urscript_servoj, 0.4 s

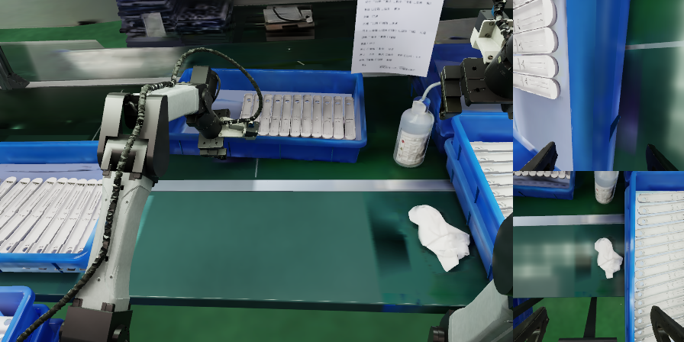R joints -12 77 99 -84 -6 -11, 275 -294 354, 48 0 -88, -1 -100 0, 93. L joints -7 147 123 -36 7 85, 601 151 52, 47 -18 -86, -87 3 -49, 78. Camera -247 -25 701, 75 8 -66, 6 -100 -6
servoj([-0.2152, 1.3406, 1.7251, -1.4638, -0.1005, -0.1838]) # right
rq_move(0) # right
servoj([-0.1244, 2.5637, 2.1413, -0.6282, 0.1194, 1.4914]) # left
rq_move(41) # left

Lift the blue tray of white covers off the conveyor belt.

servoj([-0.1416, 2.5722, 2.1694, -0.6256, 0.0988, 1.5150]) # left
rq_move(39) # left
